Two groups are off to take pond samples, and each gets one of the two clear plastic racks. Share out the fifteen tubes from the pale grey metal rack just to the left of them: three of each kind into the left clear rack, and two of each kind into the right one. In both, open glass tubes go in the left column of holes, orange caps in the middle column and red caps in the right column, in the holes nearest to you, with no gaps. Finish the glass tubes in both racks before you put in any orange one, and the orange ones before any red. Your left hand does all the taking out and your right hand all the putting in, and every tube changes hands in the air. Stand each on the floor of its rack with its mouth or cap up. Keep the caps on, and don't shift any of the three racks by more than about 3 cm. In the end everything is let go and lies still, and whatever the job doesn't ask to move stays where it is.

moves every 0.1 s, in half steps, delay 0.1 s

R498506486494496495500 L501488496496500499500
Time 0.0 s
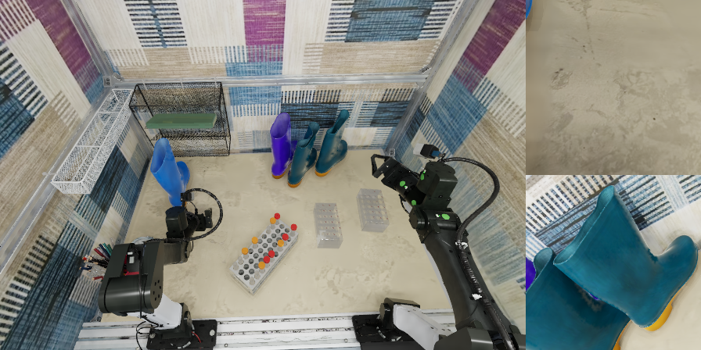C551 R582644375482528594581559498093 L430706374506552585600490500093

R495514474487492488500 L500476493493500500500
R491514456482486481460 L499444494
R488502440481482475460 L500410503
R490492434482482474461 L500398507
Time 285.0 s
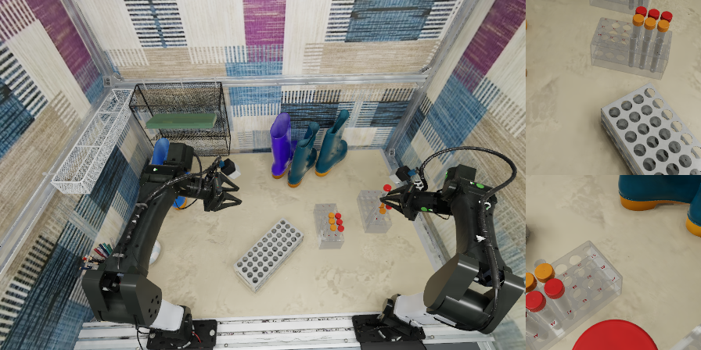C551 R585667357438560550564503576014 L477650348579558519526496404044

R552490494505512506500 L492470484505504494500
R556494495507514508500 L492474484505502494500
R574498496508518506500 L492472484505502494500
R551496496508512506500 L495472486505502494500
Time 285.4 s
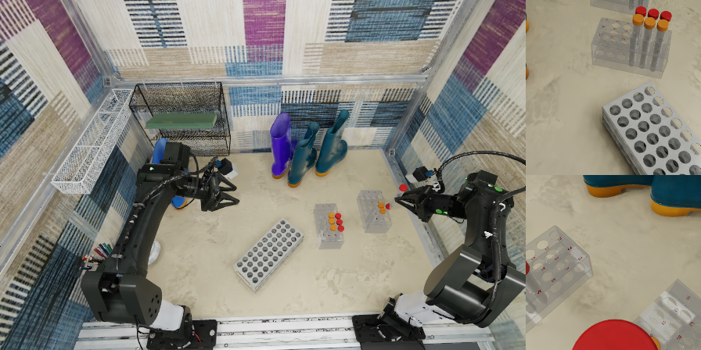C551 R597668357443560557573504569014 L475649348579558520526497404044

R536516499509508504500 L496472485503504492500
R527534501510506503500 L496470485503504492500
R530550500510506503500 L494470485505502494500
R520558497508504503500 L495472486505502494500
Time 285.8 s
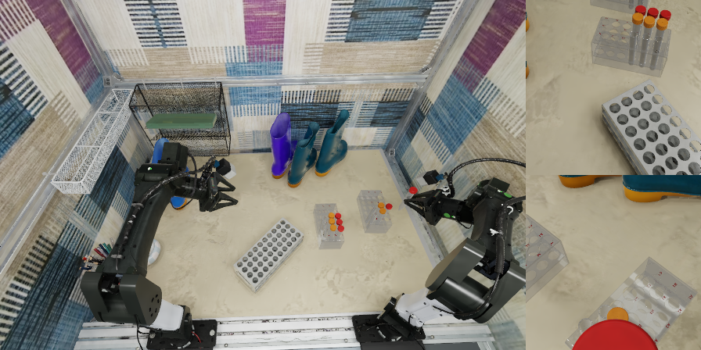C551 R604672357447559561577503563014 L474649348579557520526497403044

R508550499508500503500 L498474486503502492500
R498540499509498502500 L500474487503502492500
R498530499508498503500 L500474487503502492500
R497526498508498503500 L500474487505502494500
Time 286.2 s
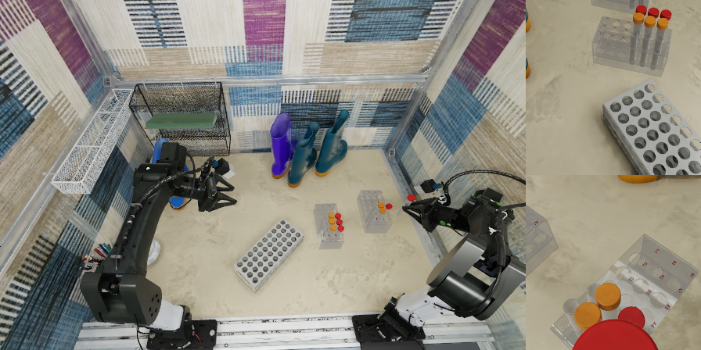C551 R606681357448559562578504562014 L473649348579557520526497404044

R497520498506498505500 L500474487505502494500
R494516495506498505500 L500474487504502495500
R492514494505498506500 L500478490504502495500
R490514493504498508500 L499488494
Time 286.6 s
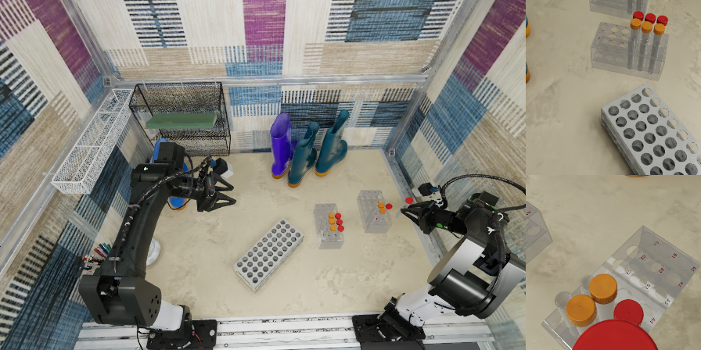C551 R607685357449559562578503562014 L473647347581555520526498403044

R489516492504498508500
R489514492504498508500
R489508492504498508500 L499504502
R492500494504498508500 L499504502
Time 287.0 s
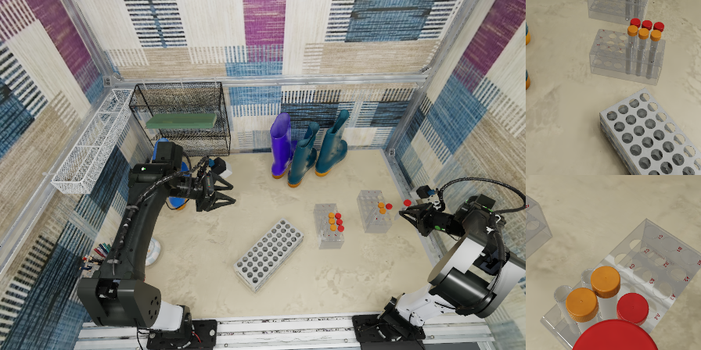C551 R606688357448559562578503562014 L473645346582554520525498403044

R492496494504498508500 L499504502
R490496493504498508500
R490496493505498506500
R490496493502498507500
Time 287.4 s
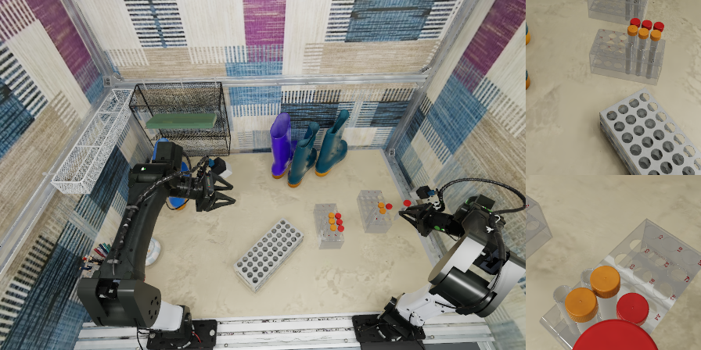C551 R606688357448558562578503562014 L473645346582554520525498403044

R492498494
R495496496
R497498498
hold
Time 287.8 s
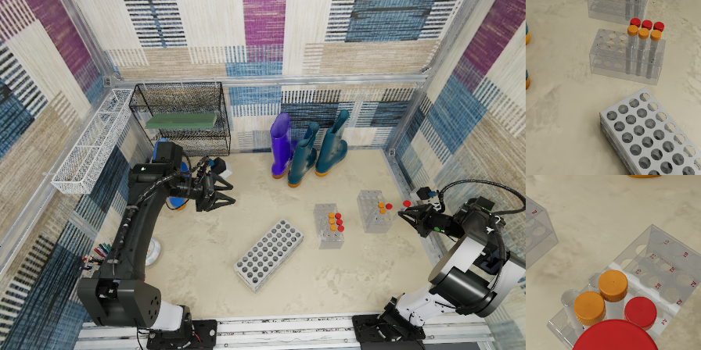C551 R605688356446556563577504563014 L473645346582554520525498403044

hold
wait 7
R498500509501502498500
R494500518
R489500524
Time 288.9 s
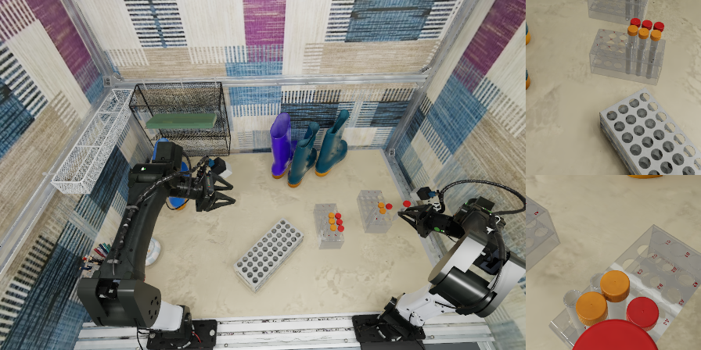C551 R605688357446556563578505563014 L473645346582554520525498403044

R484500528
R486502522
R492502514
R498504509
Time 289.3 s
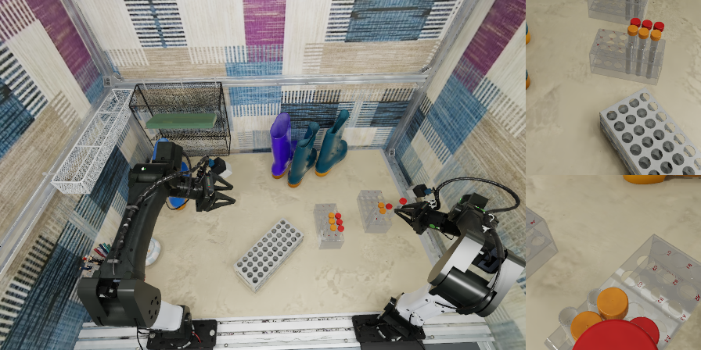C551 R603688359445555563578506563014 L473645346582554520525498403044

R501506506
R499510504
R499514504
R499518504
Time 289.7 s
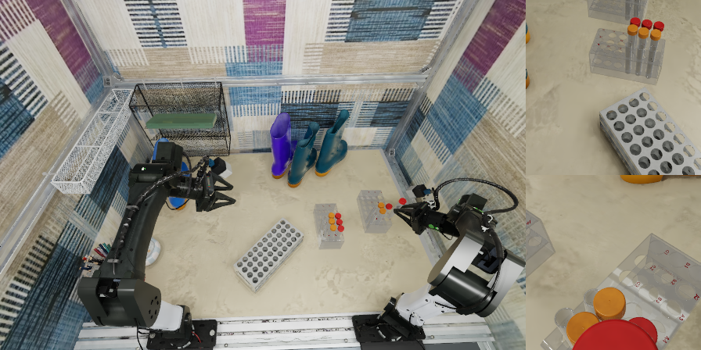C551 R603689360446555563578506562014 L473645346582554520525498403044

R499520504
R501516506
R500518507
R500522507
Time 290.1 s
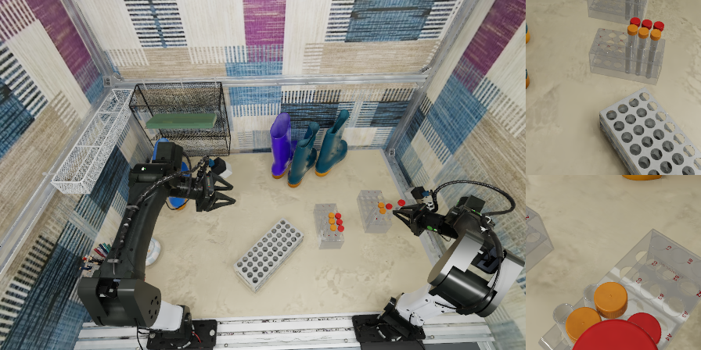C551 R603691360446555564578505562014 L473645346582554520525498403044

R499522504
R499524504
R499524504
R499522504
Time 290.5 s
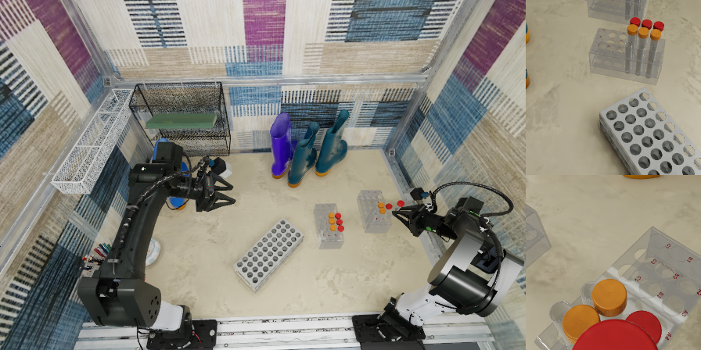C551 R603692360446555564578504562014 L473645346582554520525498403044

R499518504
R499514504
R499512504
R499512504
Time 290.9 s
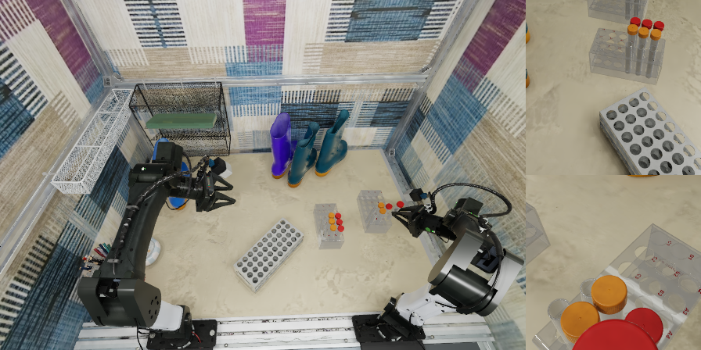C551 R603693360446555564578504562014 L473645346582554520525498403044

R499512504
R499512504
R502510501
R502506501
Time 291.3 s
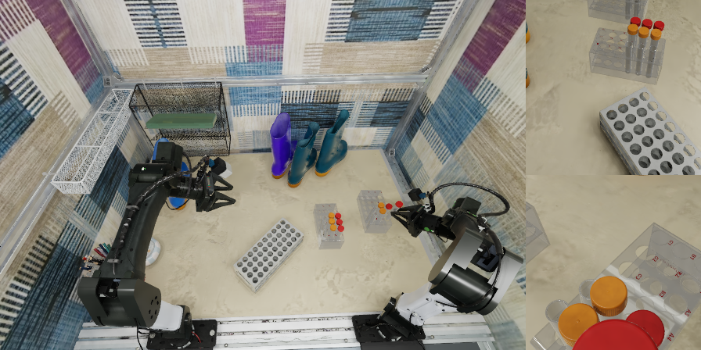C551 R603694360446555564578504562014 L473645346582554520525498403044

hold
hold
hold
hold
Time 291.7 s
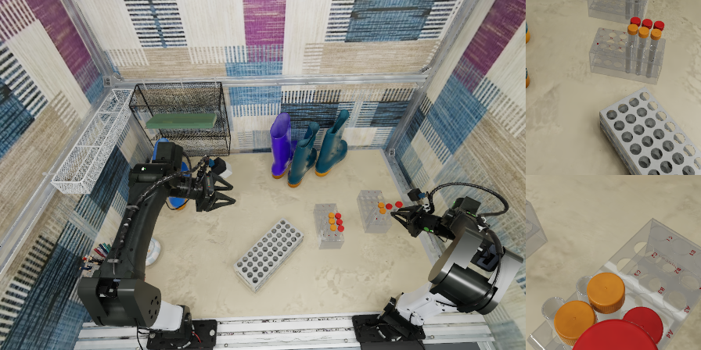C551 R603695360447556563578504562014 L473645346582554520525498403044

R500508500
R500518503
R500536503
R500546503501500498500
R500546503
R501540506
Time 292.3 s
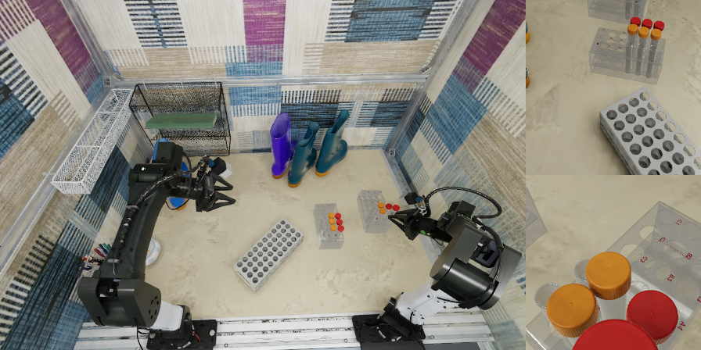C551 R602701360446557563578506562014 L473645346582554520525498403044

R501524506
R504514505504500498500
R504502505504500498517
R504498505503500500517
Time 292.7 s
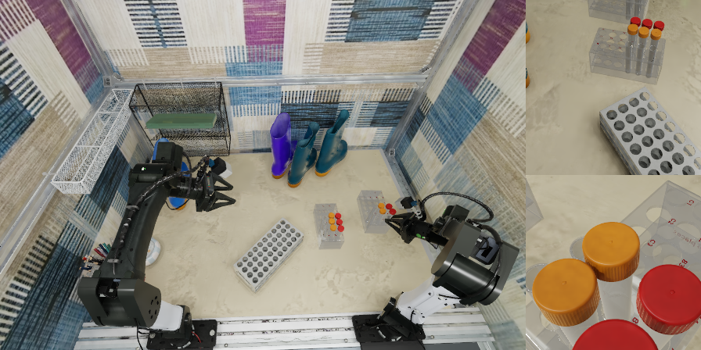C551 R602706360446557563578506562017 L473645346582554520525498403044

R503498500500498500511
R502498494
R510486480
R519474465
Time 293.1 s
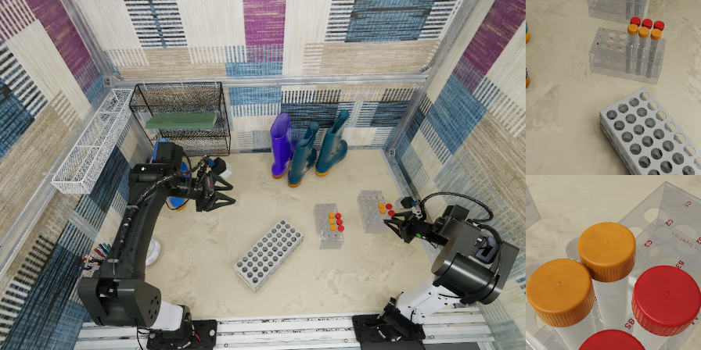C551 R602706360446557563578505562030 L473645346582554520525498403044

R523446460498498503500
R525418464
R513380477
R500356483
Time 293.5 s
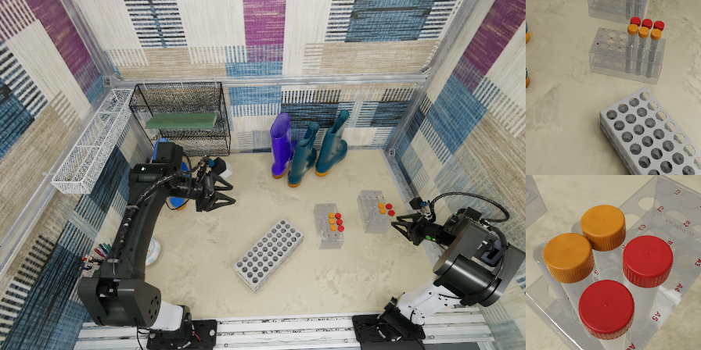C551 R607700356447558561579507561030 L473645346582554520525498403044

R492358487503498502514
R490374487505500504514
R490416487501500506508
R491446488501500506500
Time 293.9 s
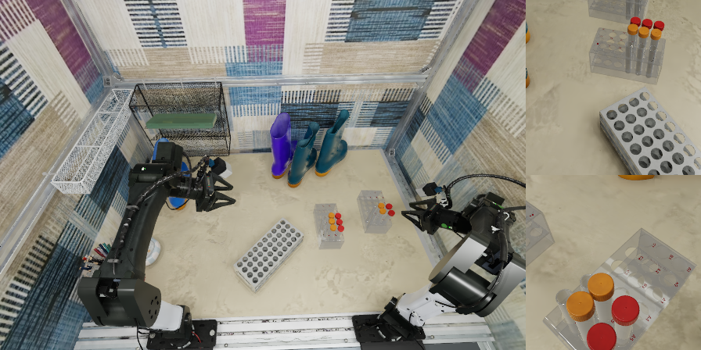C551 R608682356448558562578503563044 L473645346582554520525498403044

R493466490
R496474492
R499476494506500502500
R501474496507500500500
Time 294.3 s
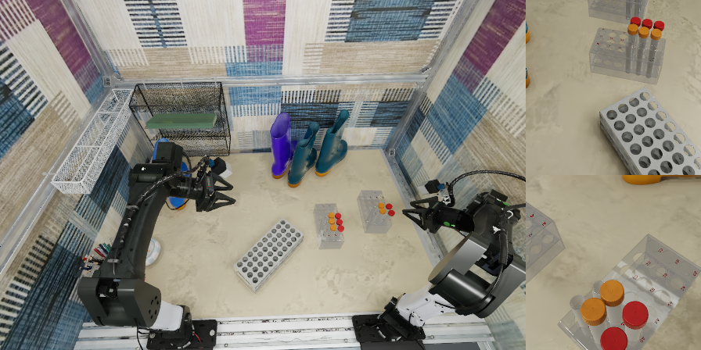C551 R607679355446558561578507562044 L473645346582554520525498403044

R501474498508500499500
R501474498508500499500
R501476498508500499500
R498480499507500500500
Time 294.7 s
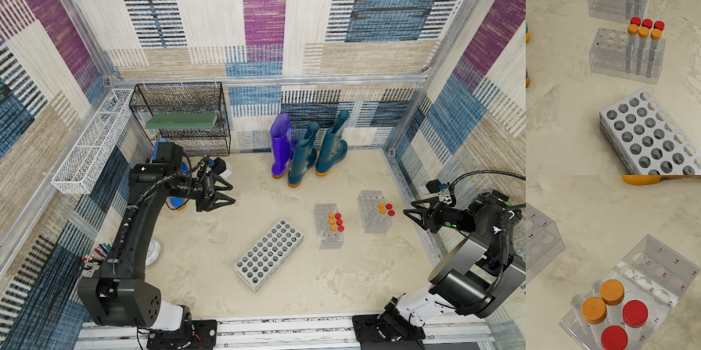C551 R607678355446558561578506562044 L473645346582554520525498403044

R497486500
R497494500
hold
hold
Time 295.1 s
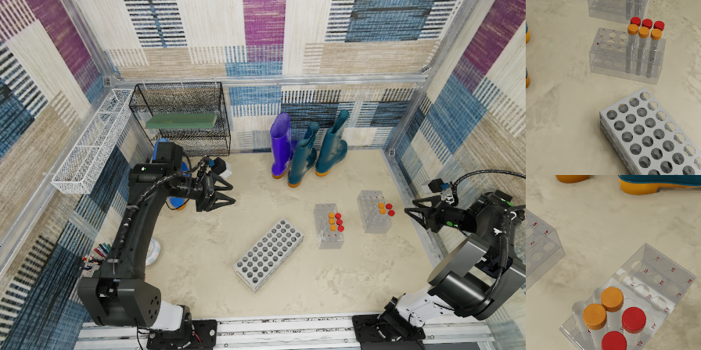C551 R607676355446556563578505562044 L473645346582554520525498403045

hold
hold
hold
hold
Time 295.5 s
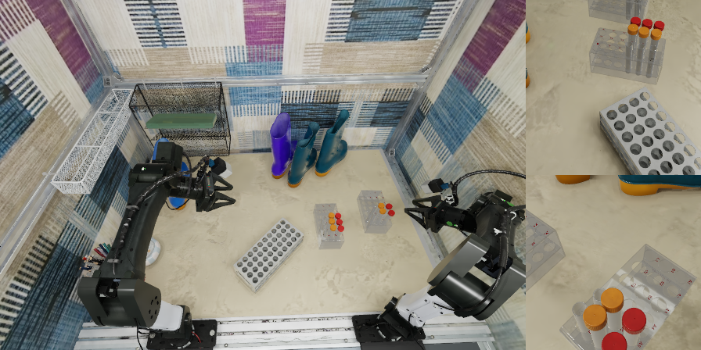C551 R607676355446556563578505563044 L473645346582554520525498403045

hold
hold
hold
hold
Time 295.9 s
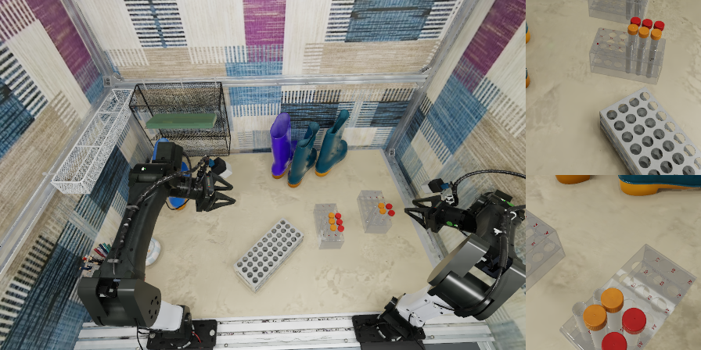C551 R607676355446556563578505563044 L473645346582554520525498403045

hold
hold
hold
hold
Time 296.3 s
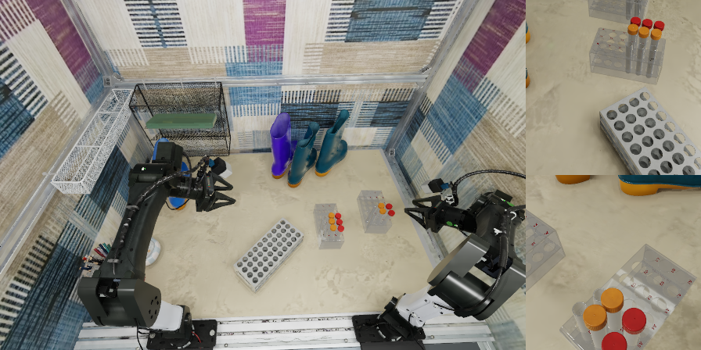C551 R607676355446556563578505563044 L473645346582554520525498403045

done
